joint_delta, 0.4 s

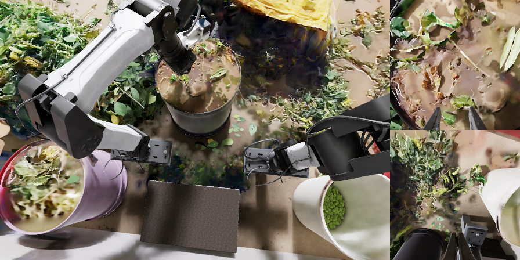R joints -64 80 76 -81 0 13, 106 -452 376, 4 -8 -100, -98 -21 -2, 5. L joints -28 81 72 -71 4 14, 239 92 362, 14 -14 -98, -68 -74 1, 36. Camera -83 -1 923, 23 7 -97, 9 -99 -5

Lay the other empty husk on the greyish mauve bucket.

R394488486512497408498 L398597590492475450501
